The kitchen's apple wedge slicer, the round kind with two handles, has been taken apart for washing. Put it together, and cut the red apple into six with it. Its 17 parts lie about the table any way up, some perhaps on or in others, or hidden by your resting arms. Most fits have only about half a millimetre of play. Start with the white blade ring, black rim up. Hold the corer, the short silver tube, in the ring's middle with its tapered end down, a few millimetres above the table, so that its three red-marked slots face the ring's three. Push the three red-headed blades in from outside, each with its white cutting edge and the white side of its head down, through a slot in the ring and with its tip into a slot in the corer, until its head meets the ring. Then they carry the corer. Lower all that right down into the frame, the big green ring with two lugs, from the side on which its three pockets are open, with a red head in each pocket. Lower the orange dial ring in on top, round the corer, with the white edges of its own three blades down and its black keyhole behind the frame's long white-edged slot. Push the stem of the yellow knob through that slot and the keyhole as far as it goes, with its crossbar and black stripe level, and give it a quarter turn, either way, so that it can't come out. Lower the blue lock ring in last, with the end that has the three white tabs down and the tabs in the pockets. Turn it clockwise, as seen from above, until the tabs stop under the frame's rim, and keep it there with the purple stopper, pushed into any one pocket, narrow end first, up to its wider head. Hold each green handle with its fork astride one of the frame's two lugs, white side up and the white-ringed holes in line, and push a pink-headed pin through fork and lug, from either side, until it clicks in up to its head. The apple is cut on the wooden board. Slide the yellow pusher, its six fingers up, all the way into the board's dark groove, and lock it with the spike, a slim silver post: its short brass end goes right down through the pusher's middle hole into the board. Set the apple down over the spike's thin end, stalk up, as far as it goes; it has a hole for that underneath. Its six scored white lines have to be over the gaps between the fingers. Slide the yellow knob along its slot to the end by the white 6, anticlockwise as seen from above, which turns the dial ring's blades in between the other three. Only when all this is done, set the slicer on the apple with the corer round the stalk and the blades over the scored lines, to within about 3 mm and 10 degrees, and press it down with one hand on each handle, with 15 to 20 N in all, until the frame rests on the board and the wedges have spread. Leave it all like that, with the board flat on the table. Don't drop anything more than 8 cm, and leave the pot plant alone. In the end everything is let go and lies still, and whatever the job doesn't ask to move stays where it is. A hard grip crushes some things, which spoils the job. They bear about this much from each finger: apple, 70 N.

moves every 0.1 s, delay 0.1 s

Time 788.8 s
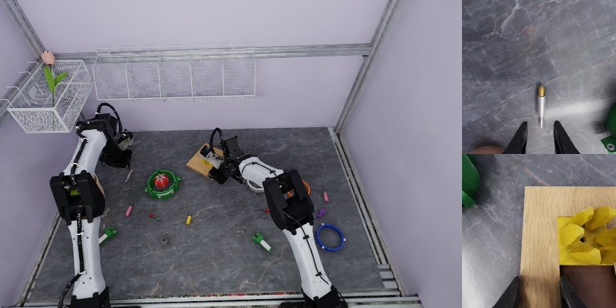C551 R479718402444575534552500585041 L394710404503599513598500481028

R508500493498498498490
R507500494498498498490
R507500493498498498490
R507500494498498498490
R506500494498498498490
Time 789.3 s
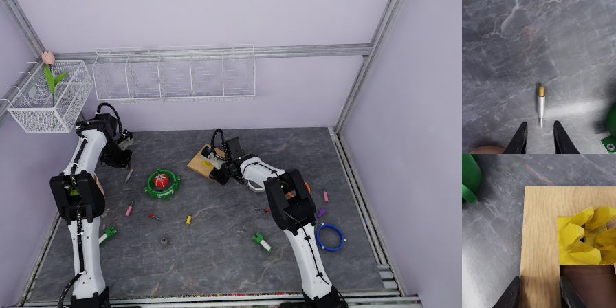C551 R480718402444575534552500585041 L394710404503599513598500481028

R505500495498498498490
R504500496
R502500496
R500500498
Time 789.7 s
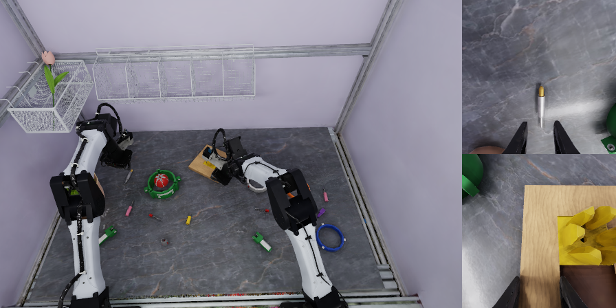C551 R481718401444576532550501586041 L394710404503599513598500481028

hold
hold
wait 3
R499500500500501500517
R499500500500501500517
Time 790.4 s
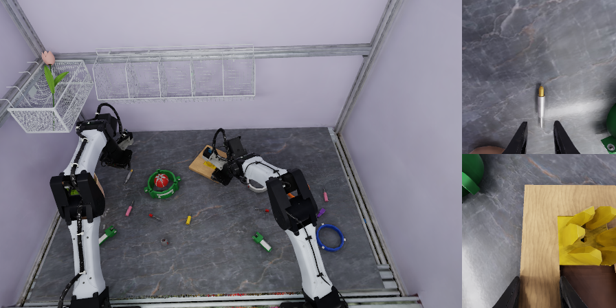C551 R482718400444577532550501587041 L394710404503599513598500481028

R500500501500501500515
R499499503
R499499503
R499499502
R499499502
R499499503
R499499503
R499499502
R498499502
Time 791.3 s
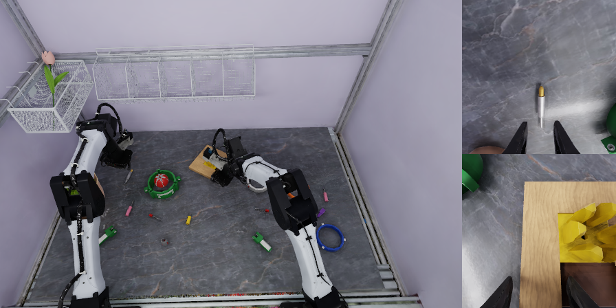C551 R482718400445578531551501586056 L394710404503599513598500481028

R498499502
R498499501
hold
hold
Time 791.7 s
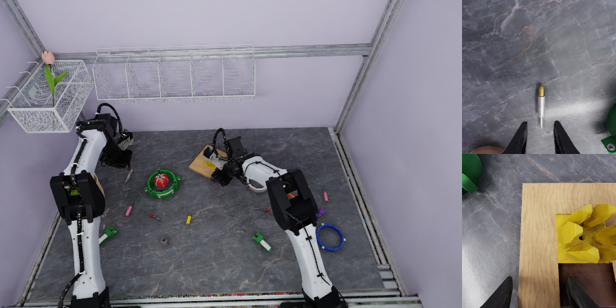C551 R482718401445577532551501586056 L394710404503599513598500481028

hold
hold
hold
L501509505501499500500
L502519510503499500500
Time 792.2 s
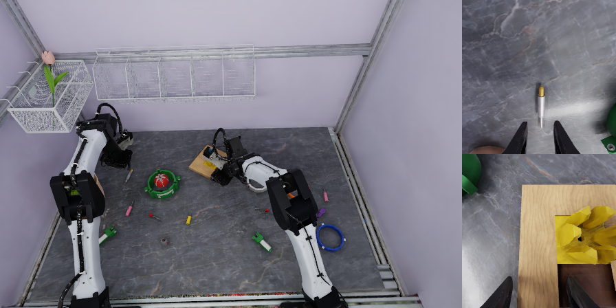C551 R482718401445577532551500586056 L394710404503599513598500481028

L503525508502499500500
L503528503
L503525500498499500500
L503521499
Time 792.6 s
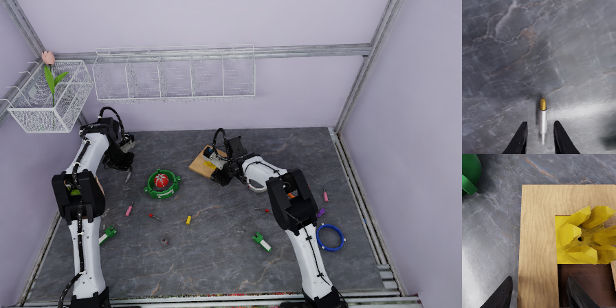C551 R482718401445577532551500586056 L394717405503599514598500481028

L503514499
L503508498
L503504499
L503503499
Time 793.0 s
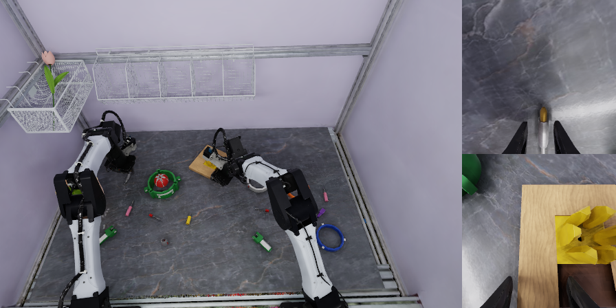C551 R482718401445577532551500586056 L394720405503599514598500481028

L503503498
L503503498
L503502498
L502501498
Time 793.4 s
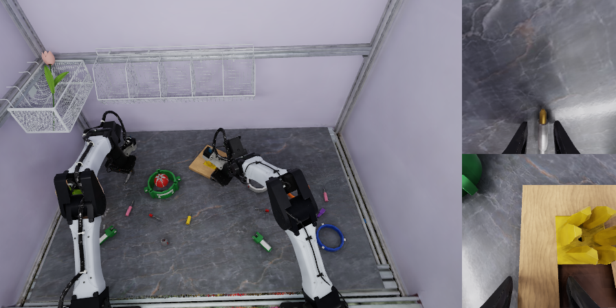C551 R482718401445577532551500586056 L394721405503599514598500482028

hold
hold
L499497500
L499497500
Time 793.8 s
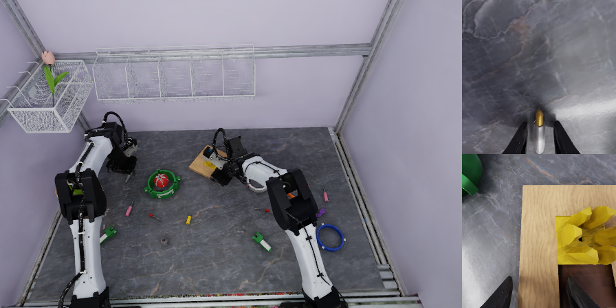C551 R482718401445577532551501586056 L395722405503599513598500482028

L499497500500500500472
L499497500500500500472
L499498500500500500490
L499498500500500500491
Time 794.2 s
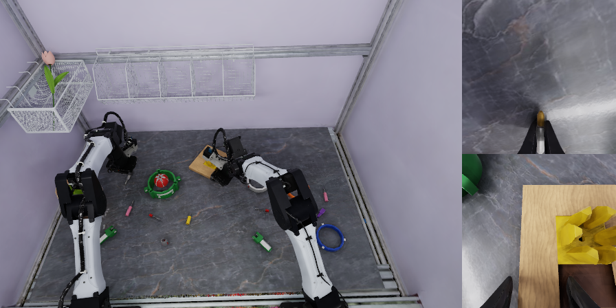C551 R482718401445577532551501586056 L395722405503599513598499482009

L499498500500500500491
L499498500500500500491
L499498501
L499498501
L499498502
L499499501
hold
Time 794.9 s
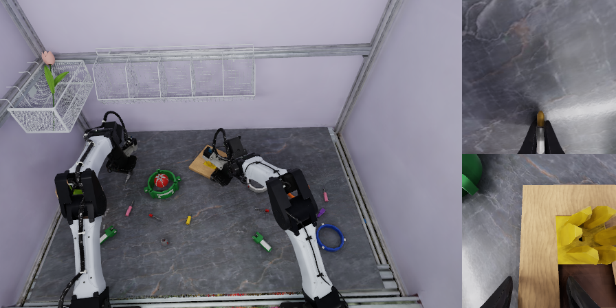C551 R482718401445577532551501586056 L395721405503599513598500482009

hold
hold
R506491496 L500487494497499500491
R510481493501499500500 L501473488494499500491
R505463491514488504495 L509451491499495498492
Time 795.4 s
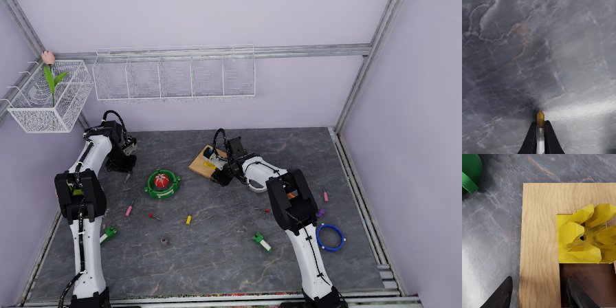C551 R482718400445577532551501586056 L395718405503599513598500482009

R498446491527477509495 L516440492503491496492
R492441494537472512493 L521446490504490495492
R488442499541471513495 L524442493508491494492
R488448500542473512492 L524438498511492494492
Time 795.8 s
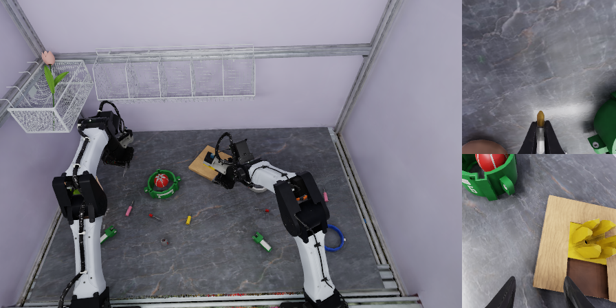C551 R483712394437571532537492593050 L396708404503599513599499488009

R488451499542474511495 L522440500513493494492
R491449489550471511489 L529434497516490491492
R494445480557468512491 L538426494520488488492
R497443470564467512490 L548418492520485484492
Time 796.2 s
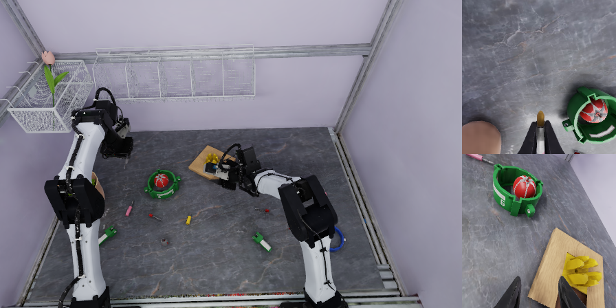C551 R479704389419549533511458590037 L403690403505597525600496497009

R498440467568467512494 L554413494520483481492
R501444464567470511500 L561422492516481476492
R503448463564473510500 L564433487511479472492
R505461471548481508500 L571454475499477469492
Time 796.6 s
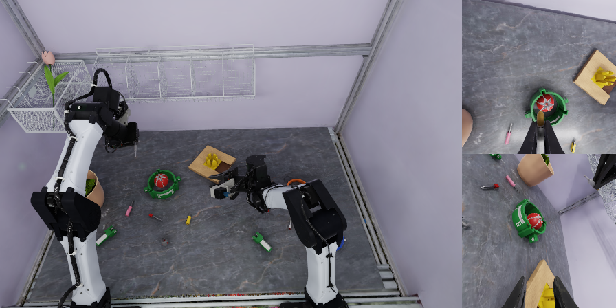C551 R479695377406524524493417556029 L419667400514589543597480510009

R506473480533488505500 L575469467489475467492
R506480491521495504500 L574495466479476471492
R505484498513498503500 L570515467472477476492
R505486503509500502500 L562537478474480480492
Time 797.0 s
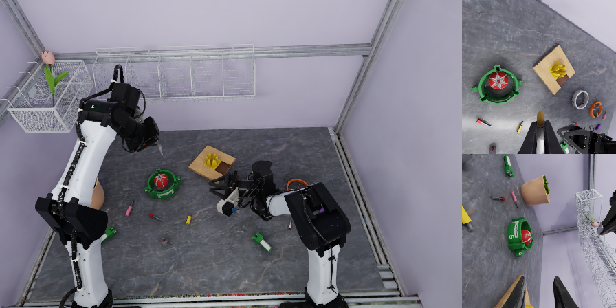C551 R479690370402514515491405530029 L439660392528587541586459529009

R504487505506501501500 L556557488477483484492
R505489505505502501500 L543568491484487487492
R505489505504502501500 L535558496494490488492
R504490505503502501500 L524539494500493491492
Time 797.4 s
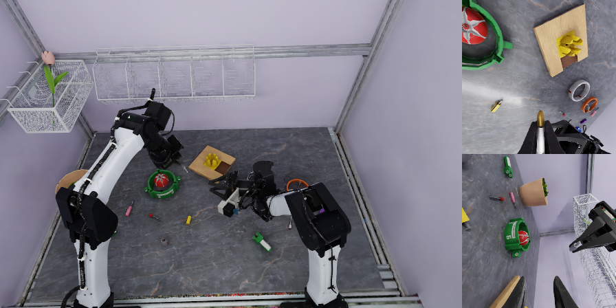C551 R480689369402512515492403524029 L457682383533593517573463557009

R502494503 L517517493503496493492
R500498502 L513495498506498493492
L510487500506499494492
L508485502505500495492
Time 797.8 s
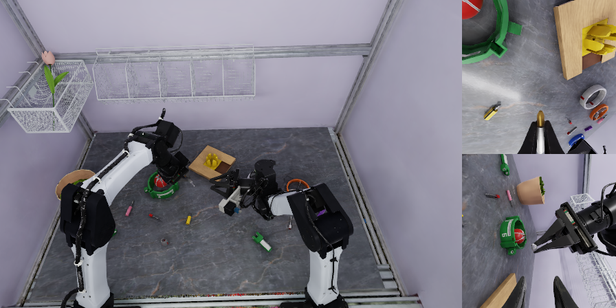C551 R481687370402511516493403522029 L460694380535593515570464562009

L507487500504500496492
L506489498503501496492
L506489498503501496492
L505491498502501497492
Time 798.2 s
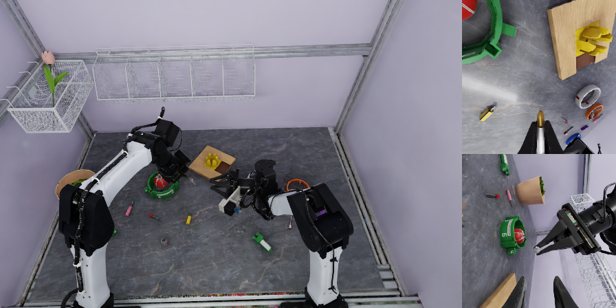C551 R481687370402511516493403522029 L461692381536592517569461561009

L504494498
L502498498
hold
hold
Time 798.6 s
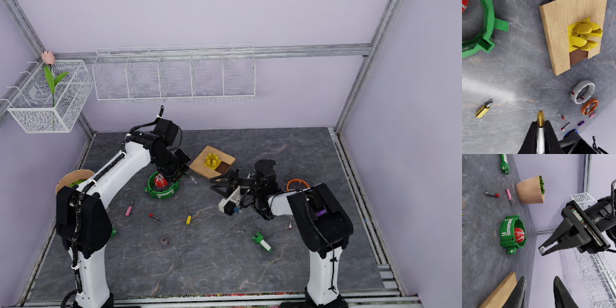C551 R481687370402511517493403522029 L462690380539590519568458560009

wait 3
R492499502
R485499504499501500500
R480500506
R477505504
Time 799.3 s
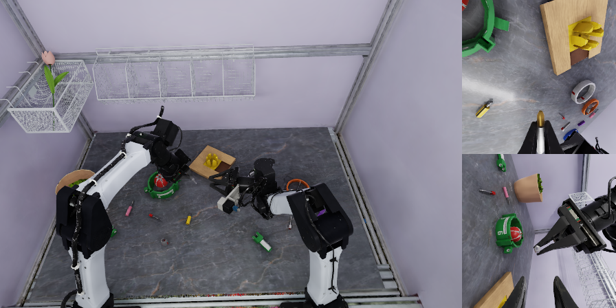C551 R479685372402510518494402520029 L462690380539590518568459560009

R479511503496500500500
R482516503495500499500
R484516503495500499500
R484513502496500499500
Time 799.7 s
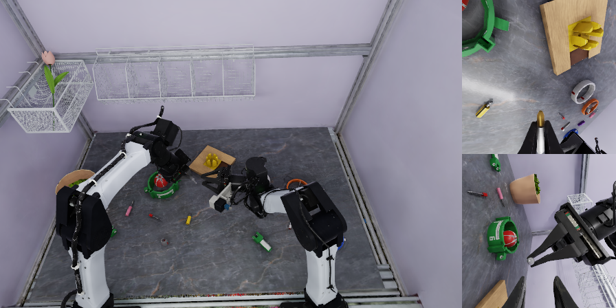C551 R473684372402509518494402520029 L462690380539590518568458560009

R484512502497500499500
R485513502497500499500
R485514502496499499500
R485514501496499499500
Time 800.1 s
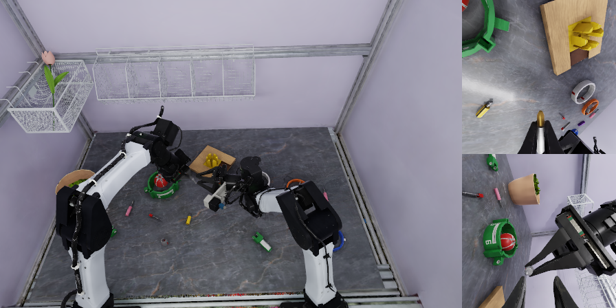C551 R469684373402509518495402520029 L462690380539590518568459560009

R487513500497499499500
R491512499497499499500
R495512499497500499500
R496512500497500498500
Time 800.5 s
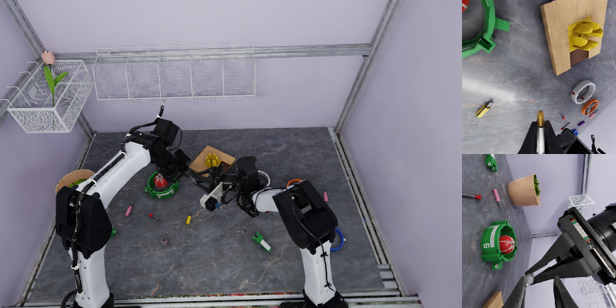C551 R466684373402509517495402520029 L462690380539590519568459560009

R496513500497500498500
R496512499497499499500
R497512499497499499500
R498509498
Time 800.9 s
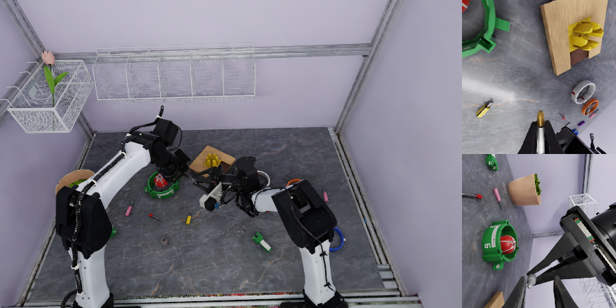C551 R466686373402510517494402521029 L462690380539590518568459560009

R499503499
hold
hold
R500499500500500500471
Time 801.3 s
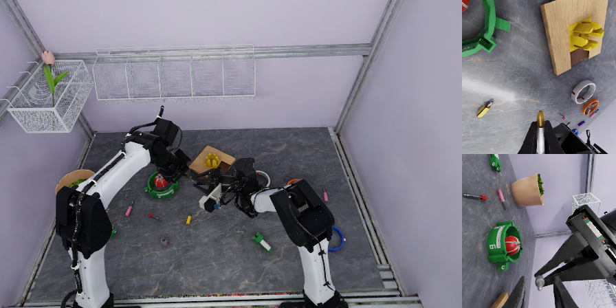C551 R466688373402510517493403523029 L462690380539590518568459560009

R500499499500500500471
R500499499500500500489
R500499499500500500493
R500499500500500500493
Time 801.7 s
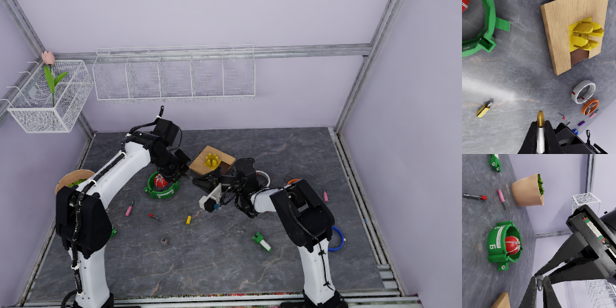C551 R466688373402511517493403523008 L462690380539590518568459560009

R500499499500500500493
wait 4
R500500500500500500514
R500500500500500500506
hold
hold
hold
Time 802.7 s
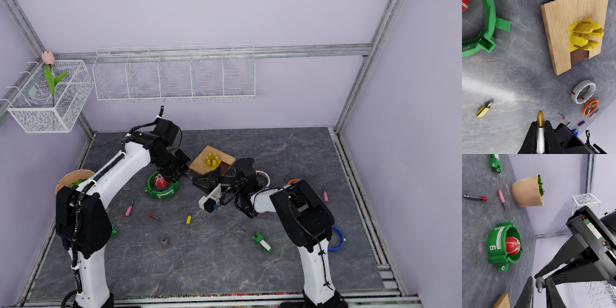C551 R465688373402511516493403523014 L462690380539590518568459560009

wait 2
R502499500
R504499499
R505499498
R506499497
R505499496
R504497497
R504496498
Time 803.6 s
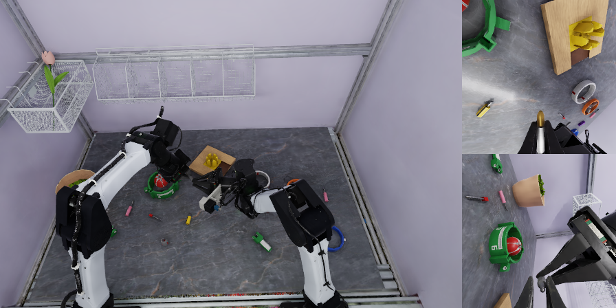C551 R465688373402511516493403523014 L462690380539590518568459560009

R504496498
R504496498
R503497498
R502497499
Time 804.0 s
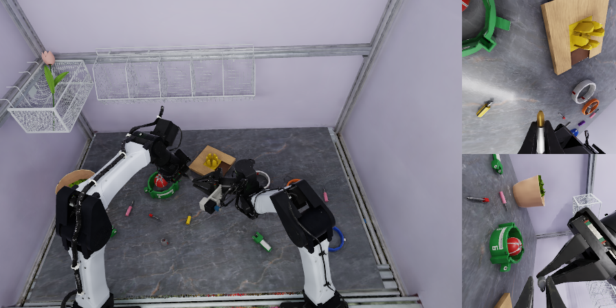C551 R466688372402511516493403523014 L462690380539590518568459560009

R501498500
hold
hold
hold
R501500500500500500486
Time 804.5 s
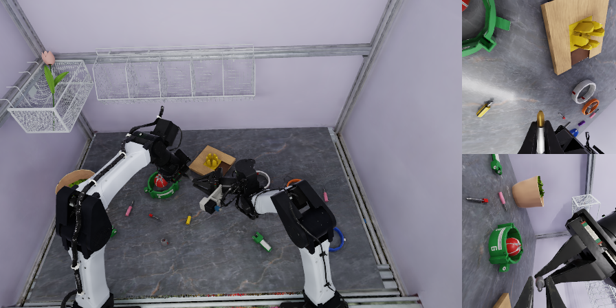C551 R466687372402511516493403523014 L462690380539590518568459560009

R501500500500500500486
hold
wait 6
L500500501501500500516
L500500501501500500516
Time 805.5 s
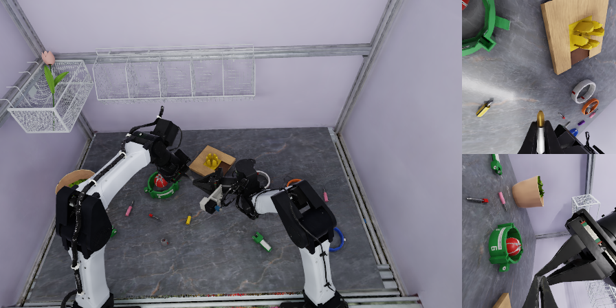C551 R466687372402511516493403523003 L462690380539590518568459560010

L500500501501500500513
hold
hold
hold
